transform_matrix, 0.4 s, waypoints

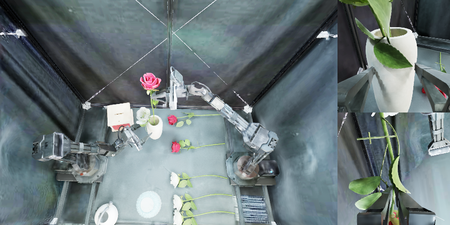R 234 70 474, -1 99 -16, -97 3 24, 1. L 177 115 211, 59 -81 -2, -81 -59 -1, 61. Camera -175 4 1149, 44 -1 -90, 2 -100 2
right matrix: -0.240 -0.971 -0.009 0.234 -0.160 0.031 0.987 0.070 -0.958 0.238 -0.163 0.474; gripper: 0.001
left matrix: -0.001 -0.808 0.589 0.177 -0.021 -0.589 -0.808 0.115 1.000 -0.013 -0.016 0.211; gripper: 0.061

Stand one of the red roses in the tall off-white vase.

right matrix: -0.270 -0.963 -0.009 0.230 -0.131 0.027 0.991 0.065 -0.954 0.269 -0.134 0.350; gripper: 0.000
left matrix: -0.001 -0.808 0.589 0.177 -0.021 -0.588 -0.808 0.114 1.000 -0.014 -0.016 0.211
